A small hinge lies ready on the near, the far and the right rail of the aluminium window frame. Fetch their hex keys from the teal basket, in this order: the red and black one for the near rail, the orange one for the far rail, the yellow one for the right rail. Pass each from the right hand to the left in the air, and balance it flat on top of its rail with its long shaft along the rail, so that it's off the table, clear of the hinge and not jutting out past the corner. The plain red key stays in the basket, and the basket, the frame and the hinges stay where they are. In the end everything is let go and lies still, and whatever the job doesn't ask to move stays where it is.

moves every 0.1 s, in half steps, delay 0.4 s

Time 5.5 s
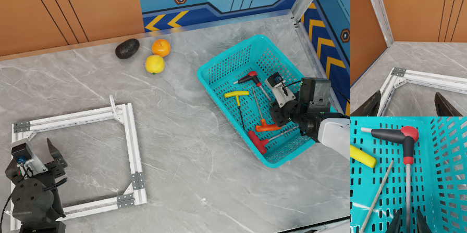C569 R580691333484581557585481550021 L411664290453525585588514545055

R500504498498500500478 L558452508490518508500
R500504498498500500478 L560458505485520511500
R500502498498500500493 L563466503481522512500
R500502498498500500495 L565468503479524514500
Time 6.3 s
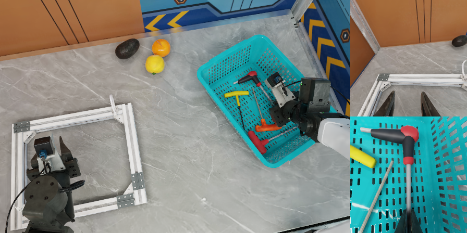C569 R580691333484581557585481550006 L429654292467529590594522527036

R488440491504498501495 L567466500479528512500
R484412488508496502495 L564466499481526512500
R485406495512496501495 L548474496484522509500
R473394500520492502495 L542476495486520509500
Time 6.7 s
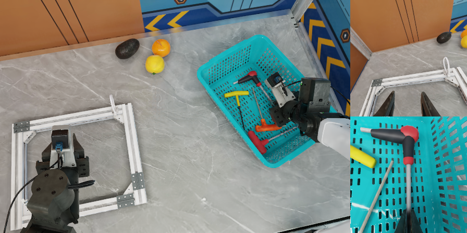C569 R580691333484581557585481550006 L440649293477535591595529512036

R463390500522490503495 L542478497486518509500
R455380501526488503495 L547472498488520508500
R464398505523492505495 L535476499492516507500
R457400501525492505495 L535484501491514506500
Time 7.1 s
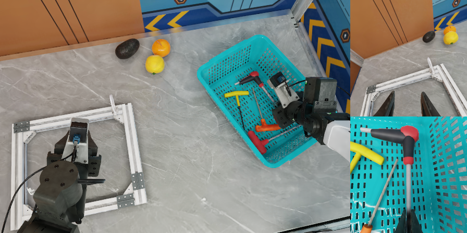C569 R580684329484581556584482550006 L448645294487542590594534498036

R450404496525492505495 L537486500488516508500
R437396487529490506495 L546476504488518508500
R453410490525494505495 L536476502491514504500
R452422484523496505495 L536478502491516504500
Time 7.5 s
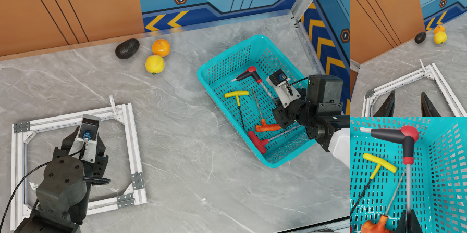C569 R575673328481577561582479553006 L453641294492545589593537490036

R447434479522498505495 L537484500489516506500
R434432472523496505495 L545480499488520508500
R451434481523500507495 L539480500491516506500
R452432486527502508495 L537480498491516506500
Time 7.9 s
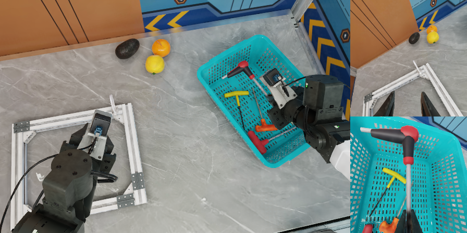C569 R566663325475570567579474556006 L459638295497548587591538482036

R446434483527502508495 L539482500491516506500
R431430477531500509495 L545478501488518508500
R445428488530502511495 L537480500491516506500
R449426491532504511495 L537482498491516506500
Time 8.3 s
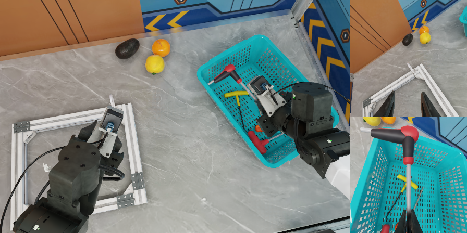C569 R557659320471567568575472559006 L464636295502552585588540474036

R445426488532504511495 L537484498491516506500
R431424479534502513495 L545480499489520506500
R445426488532502515495 L537482500491516504500
R449426491534506515495 L537484500491516506500
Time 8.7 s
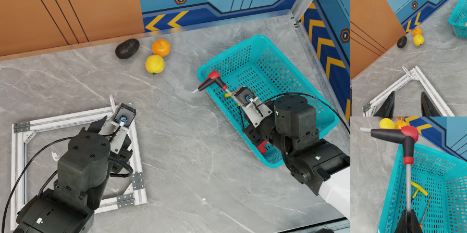C569 R546656314467563571572468562006 L470633296506556583585541466036

R445428488534506515495 L539488500489516506500
R433426480535504518495 L546486504488520508500
R446428486531504519495 L537488500491516506500
R453436492531506519495 L533494501491514504500
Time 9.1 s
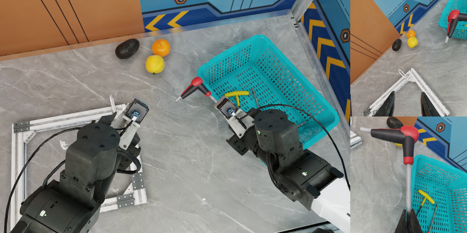C569 R535653309463557573569464563006 L475630297511559580581541458036

R456444495529508518495 L526498501491512504500
R453452492527506518495 L527500506493512505500
R457456493524504519495 L525500505493510503500
R471452502522506521495 L522498503495510503500
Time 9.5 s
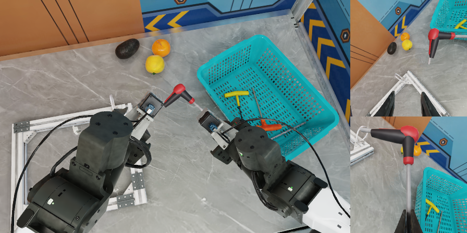C569 R525650304459550576566458563006 L481628298515563576577542451036

R477454503522508521495 L518496502496508501500
R479456504520508521495 L514494501498506500500
R481462504519506518495 L512494501
R483464505517506518495 L512496502
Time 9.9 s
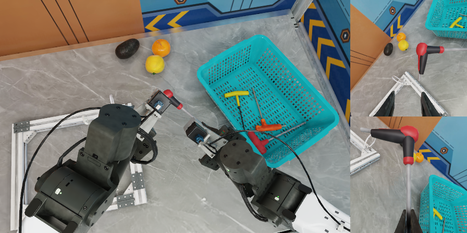C569 R518652301457546578564454562006 L484630300516566574574541447036

R485462505517506518495 L512496502
R483460503517506518495 L511494504
R487460503515506517495 L512492502
R491460506515506517495 L512490502
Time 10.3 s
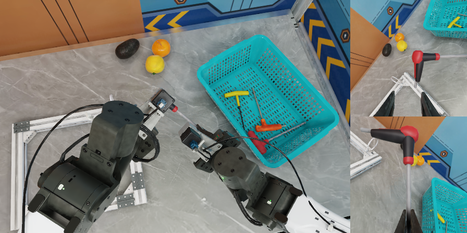C569 R516653300457543579564453560006 L484630300517566573573541446036

R494458507513506517495 L510488502
R494456507513506517495 L510488500
R494454507513506517495 L508492500
R494456507511506517495 L507498497
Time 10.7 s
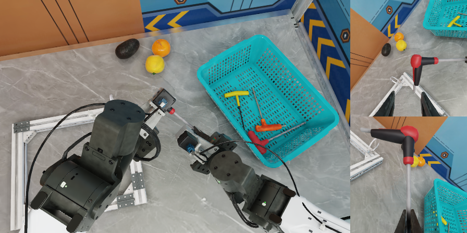C569 R514654299456541580564452560006 L485631301517567572573541445036

R494458507511506515495
R497462505509504514495
R497468503508504512495
R499476504504502509495
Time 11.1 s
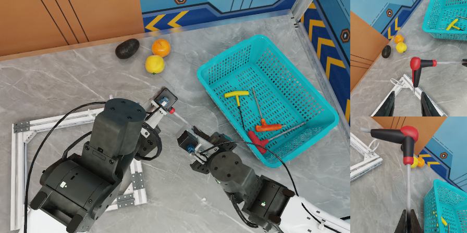C569 R514653300456539581565452559006 L486629301518566573573541445036

R500482500503500507495
R500486500
R500492500
hold
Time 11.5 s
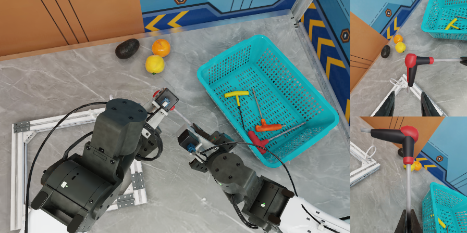C569 R514650300456534583568453556006 L486629301518566572573541444036

hold
hold
L501508513
L508516522
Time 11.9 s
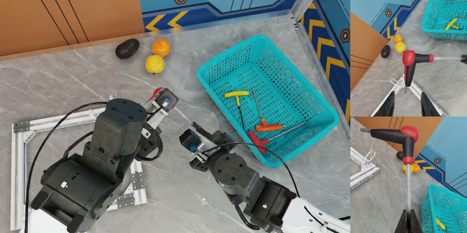C569 R514648300455532583570454555006 L486629301518566572573541444036

L510524531500498502500
L509522533
L506512530
L504504528507498497500
L503498525507498497500
L503498525507498497500
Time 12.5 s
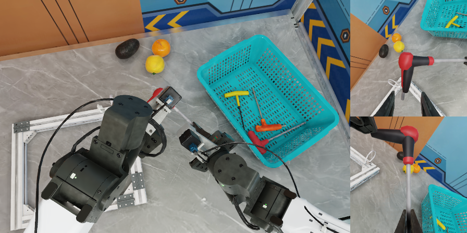C569 R513649300455533583569454556006 L488634304517569570572540443036

L500498520504498499500
L500500520
L498502520
L498500518
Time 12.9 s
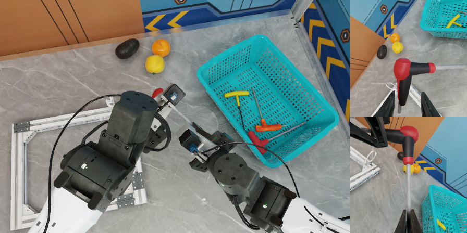C569 R513649300454533583569454556006 L489636306517568571572540443036

L497498514
L498494512
L496492511505498497500
L496492509505498497500
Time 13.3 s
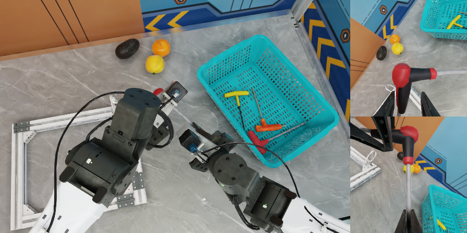C569 R513649300454533583569454556006 L490637308517569571571541443036

L496494509
L496496507
L495498505502498498464
L498500502502498500463
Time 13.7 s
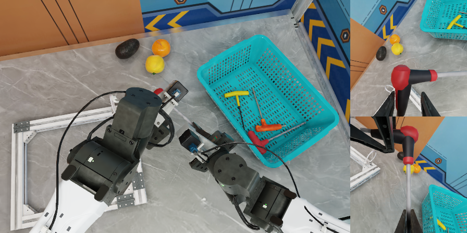C569 R513649300455533583569454556006 L490637308517568571572541443036

L500504498500500500480
L500502498500500500481
L500504498500500500481
hold
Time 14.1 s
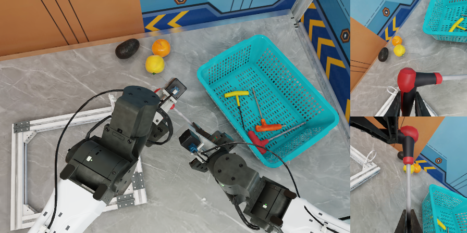C569 R513649300455533583569454556006 L489636309517567572572541445020

hold
hold
hold
hold
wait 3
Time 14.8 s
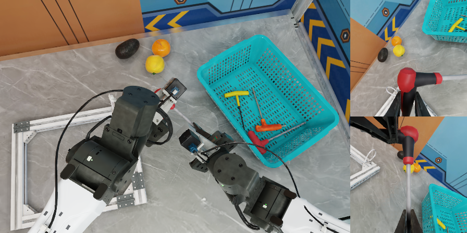C569 R514649300455533583569454556006 L490637310518567572572541444020

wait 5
R498496500500500500516
R500496502500500500516
R500498502500502500512
L500492502
R502508498 L502488502
R504508501 L502488502
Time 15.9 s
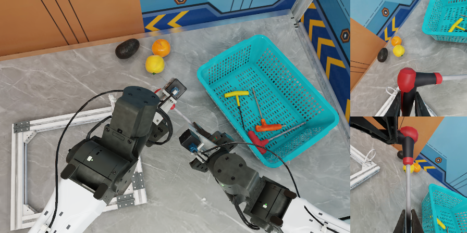C569 R513648300455533583569454556020 L489638309517567572572541444020

R504506499 L502490502
R505506497 L502490502
R519502488495504497500 L500488500
R533498478492506498500 L500488498
R559496484480512496500 L485488483506500499490
R577498492472516496500 L472488469510500500490
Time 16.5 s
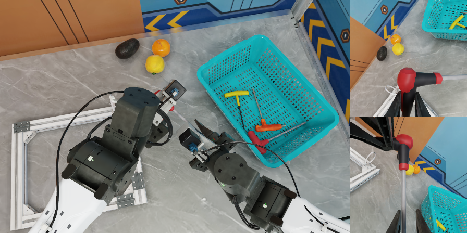C569 R513648300455532583569454556021 L489638309517568572572541444020

R582516509463518492500 L453496453515498499490
R577530520459518491500 L443498449521496498490
R563542520457514491500 L440502457523494499490
R554546517457510493500 L441504461526490495490
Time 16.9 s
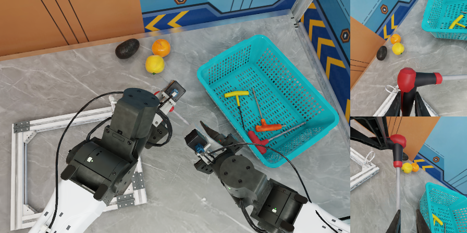C569 R519644299458535583572458555021 L488639306517568572572541444020

R547548518457510493500 L442504465526486491490
R547546520457510493500 L438508464527484489490
R533542507464506495500 L455500480522486490490
R533538507466506495500 L455500480521484486490
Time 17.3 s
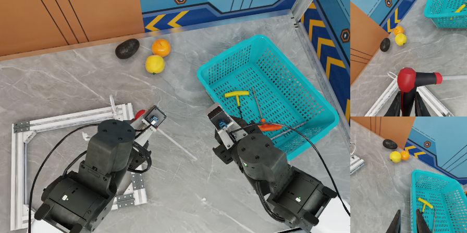C569 R531644305469548582578465551021 L478641296515563576574544449020

R537540510464506496500 L452504476520482484490
R543536521462510496500 L438516462518478481490
R534534513468508497500 L453508472515482485490
R531536509468506497500 L454508474514482483490
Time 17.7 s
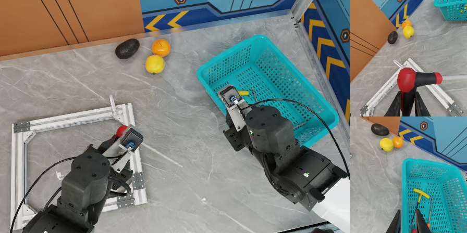C569 R537646310475560576581471550021 L469643289511556582578546458020

R535538507464508498500 L451512471510482480490
R539538517462510498500 L437524460507480477490
R535534509468508497500 L454518468506486481490
R532538505465508499500 L460522467500488480490
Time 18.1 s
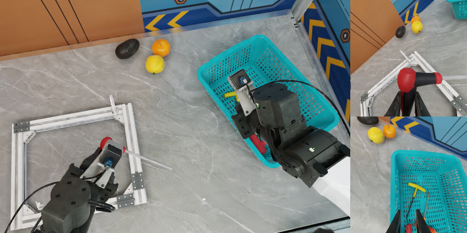C569 R544648316481570569585476548021 L460646282507550586584543468020

R534540505464508498500 L459530463494488478490
R541540517460512498500 L449542452489486475490
R533536507467510499500 L463540462490490481490
R532542503464510498500 L467544460484492480490
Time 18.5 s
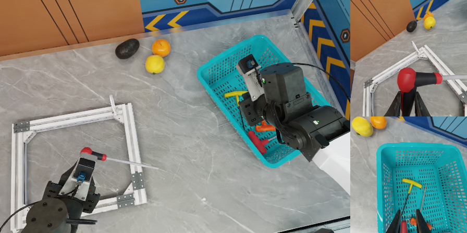C569 R549650321486578561587481545021 L449648276500546589591537480020

R536546502459510500500 L466550456476494477490
R538546512457512499500 L457554450475490474490
R549560512453516498500 L454558445469490473490
R546568504449516497500 L461562443465492470490
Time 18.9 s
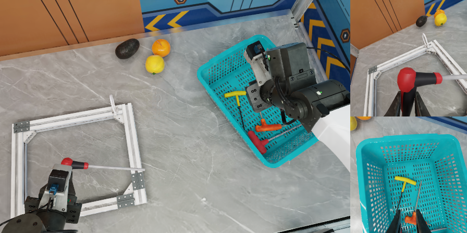C569 R555653327491585552590485540021 L441651270496548588595529488020

R536564493453514498500 L475556452467498473490
R532574486451516500500 L477548452469498475490
R528584481447518499500 L475538452469498473490
R521572480455516501500 L481528463474500478490
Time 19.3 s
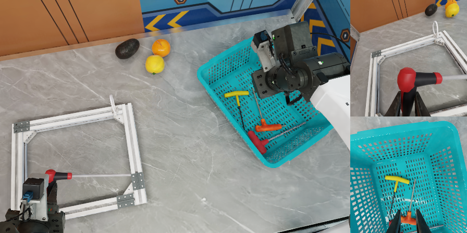C569 R562658336495592539594490534021 L429656262491558581599516499020

R516584471453516500500 L478530461472498478490
R512588462451518500500 L478536459470500475490
R507570467459514502500 L481528465476500479490
R505564464463512500500 L483532466477500481490
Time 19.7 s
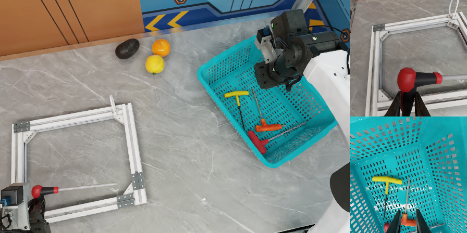C569 R567667340499597524596494527021 L420662254490571570599505509020

R506550460469510502500 L490532469479504483490
R504538464473508500500 L486530470483502484490
R503534468477506501500 L488524477486502487490
R503530468479506502500 L497522485490506488490
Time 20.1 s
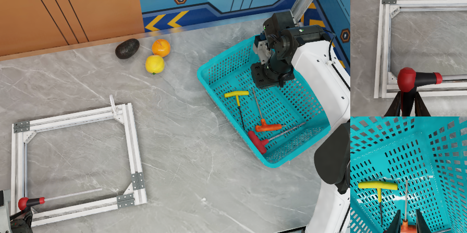C569 R568677340501600510598497521021 L414667248493581558599498515020

R503524466481504502500 L500518490494508491490
R503520468481502502500 L501518494496508491490
R503520468481502502500 L503516495498506491490
R503520468482502500500 L505516495498506491490
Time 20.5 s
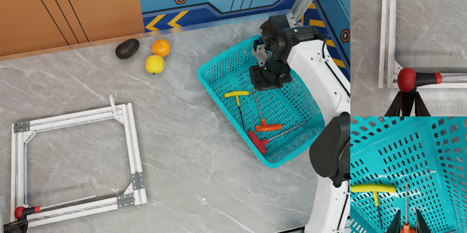C569 R568680340502600506598497518021 L410672243495587550598494519020

R503522468484502501500 L505518495498506491490
R502518472485502501500 L507518497498506491490
R503514478489500502500 L509518498498506491490
R502512482492500500500 L510520500500506492490
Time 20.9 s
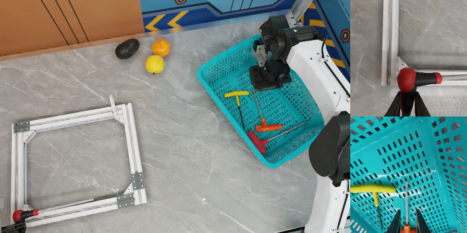C569 R568681339501600505598498518021 L408674242496588547598494520020

R503512486494500499500 L510518500500504492490
R502508492 L512516501500504492490
L515516499500504490490
L515516499500504490490
